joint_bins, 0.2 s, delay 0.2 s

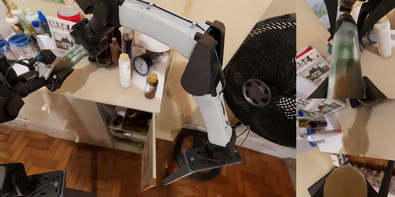R joints 46 127 129 -51 -6 85, 388 121 210, 37 53 -76, -46 -61 -65, 46. L joints -4 76 24 38 36 36, 350 187 170, 74 -64 -19, -65 -61 -45, 52. Camera -82 5 557, 55 -18 -82, -18 -98 9

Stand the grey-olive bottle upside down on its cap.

128 127 125 130 127 128 5 128 128 129 126 126 128 5
